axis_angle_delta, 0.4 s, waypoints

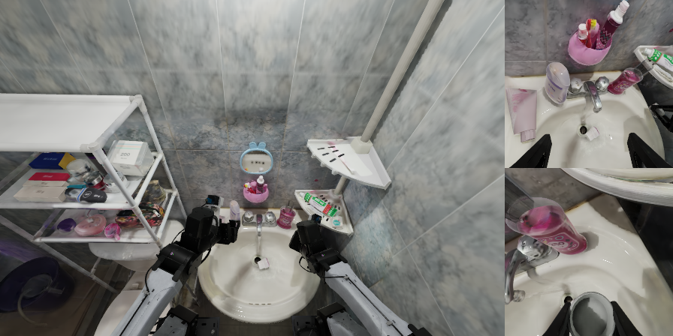R 278 -178 112, 66 -1 -75, -34 -90 -28, 38. L 273 95 244, 71 -41 -57, -27 -91 32, 72. Camera -79 28 867, 71 -2 -71, -1 -100 2

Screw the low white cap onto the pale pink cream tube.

right position: -1.1 4.4 4.8; rotation: 0.93 0.32 0.16 21.8; gripper: 0.0
left position: 0.4 -4.5 1.0; rotation: -0.72 -0.59 -0.37 22.1; gripper: 7.2
